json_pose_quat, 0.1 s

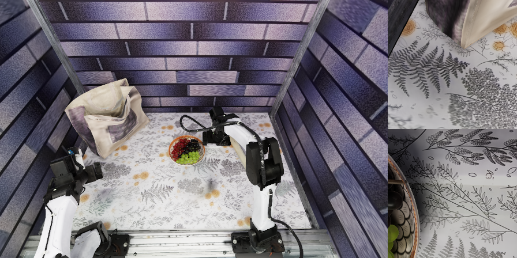R 425 -160 97, 24 12 -96, 3 -99 -12, 89. L 255 400 150, 70 23 -68, 31 -95 0, 94. Camera -138 -38 870, 65 -2 -76, -2 -100 1
{"right": {"position": [0.425, -0.160, 0.097], "rotation": [0.061, -0.991, -0.006, -0.122], "gripper": 0.089}, "left": {"position": [0.255, 0.400, 0.150], "rotation": [0.062, -0.904, -0.144, -0.398], "gripper": 0.094}}

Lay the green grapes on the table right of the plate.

{"right": {"position": [0.406, -0.127, 0.103], "rotation": [0.031, -0.994, 0.063, -0.082], "gripper": 0.090}}
